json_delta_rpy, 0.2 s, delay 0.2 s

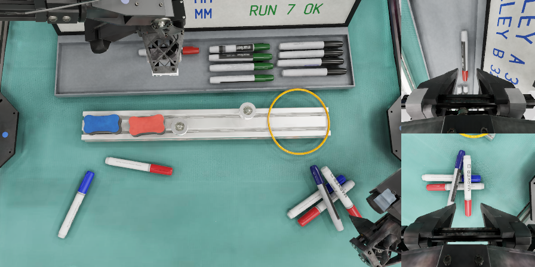R -152 -294 67, 29 19 -94, 59 -81 1, 46. L 172 72 85, 24 8 -97, 97 4 24, 33. Camera -130 1 681, 20 0 -98, 0 -100 -1

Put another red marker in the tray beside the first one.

{"right": {"grip": 0.67}, "left": {"rotation": {"roll": -0.1, "pitch": 0.0, "yaw": 0.2}, "grip": 0.53}}
